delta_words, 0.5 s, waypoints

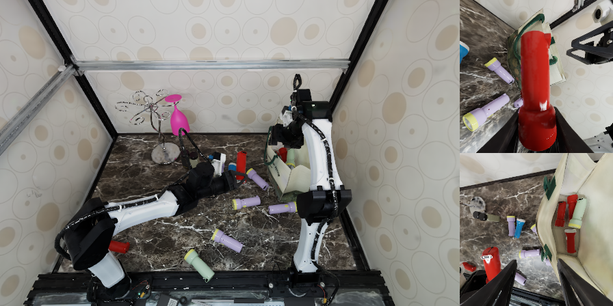R 187 590 540, -24 91 34, 97 25 2, 62. L 47 663 431, 83 31 47, 47 -85 -26, 45. Camera 878, 1 77 64, 100 -1 0

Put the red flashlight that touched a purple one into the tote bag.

R left 89 up 18 near 8 tipnear 1 ccw 5 tipleft 21 open 1 L left 12 up 44 away 23 tipnear 5 ccw 1 tipright 17 close 16
